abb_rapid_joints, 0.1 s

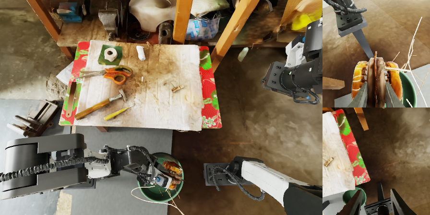R joints -7 72 88 -84 5 11, 246 -353 596, 37 -13 -92, -33 -94 0, 45. L joints -79 105 20 49 24 29, 1 -49 322, -25 -80 -54, -90 40 -18, 27. Camera 0 3 1039, 36 -6 -93, -2 -100 6
T_ROB_R: MoveAbsJ [-6.7,71.6,88.0,-83.6,4.8,11.5], vmax, fine, tool0;
T_ROB_R: g_MoveTo 44.7;
T_ROB_L: MoveAbsJ [-78.8,105.1,19.7,49.4,23.6,28.6], vmax, fine, tool0;
T_ROB_L: g_MoveTo 27.3;

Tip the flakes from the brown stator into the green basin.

T_ROB_R: g_MoveTo 45.6;
T_ROB_L: MoveAbsJ [-79.6,80.7,27.3,9.5,19.3,20.7], vmax, fine, tool0;
T_ROB_L: g_MoveTo 0.0;
